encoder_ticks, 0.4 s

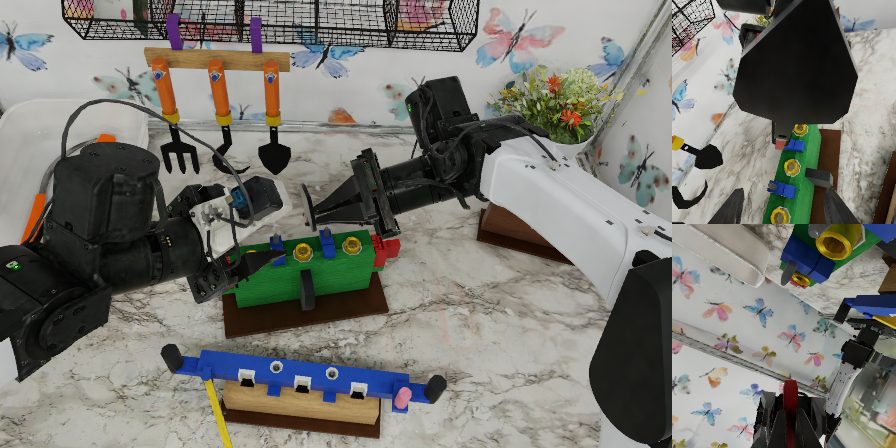R joints 19 115 97 -48 -67 88, 364 -20 221, -14 93 -34, -84 -29 -45, 8. L joints -33 78 60 -10 19 34, 321 39 248, 53 -71 -45, -84 -39 -37, 53. Camera 1 -4 698, 59 -7 -80, -3 -100 6
2261,3356,3153,1502,1284,3046,8,1677,2934,2726,1933,2261,2433,53

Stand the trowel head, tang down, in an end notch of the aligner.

2266,3357,3154,1521,1249,3060,0,1708,2896,2733,1947,2366,2506,54
